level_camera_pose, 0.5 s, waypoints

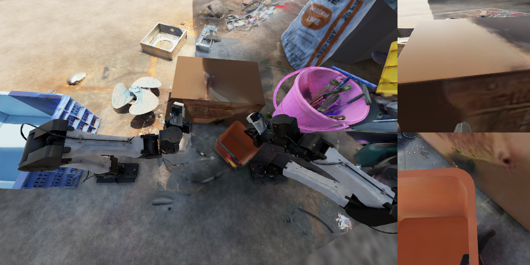R 261 559 249, -48 72 50, 73 1 68, 4. L -44 486 311, 23 11 97, 97 1 -23, 0. Camera 710, 4 92 39, 100 -5 0
R565640312452572550573501568004 L489622328523511597597501477000

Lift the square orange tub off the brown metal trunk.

R566644312455574549573499568000 L490621327522508597598501478000
